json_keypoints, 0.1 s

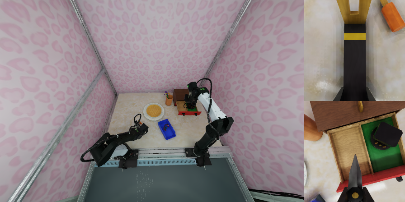R 389 -267 246, 40 -11 -91, -29 -96 -2, 19. L 194 219 15, 48 15 -87, 29 -96 0, 23. Camera -134 87 887, 64 -1 -77, -2 -100 -1
{"right": {"points": [340.3, -254.2, 355.2, 394.3, -248.4, 246.5, 383.0, -285.3, 245.8]}, "left": {"points": [137.3, 201.9, 119.3, 200.7, 198.6, 15.2, 188.2, 240.1, 15.3]}}

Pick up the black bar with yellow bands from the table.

{"right": {"points": [377.2, -255.1, 350.9, 430.8, -250.7, 242.9, 426.0, -276.6, 242.7]}, "left": {"points": [137.3, 201.9, 119.3, 199.2, 203.5, 15.2, 189.7, 235.1, 15.3]}}
